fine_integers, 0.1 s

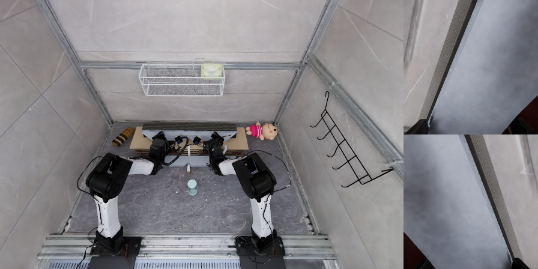R 508 -123 117, 97 0 -26, 23 -39 89, 70. L 513 153 117, 97 0 -26, -24 -39 -89, 71. Camera -125 -53 888, 65 -1 -76, 0 -100 0
50831,-12262,11688,17252,11376,13285,6999,51315,15255,11670,-17254,11411,-13188,7130

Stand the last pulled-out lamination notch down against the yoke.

50919,-12344,12109,17230,11147,13481,6864,51389,15156,12147,-17273,11197,-13492,6816
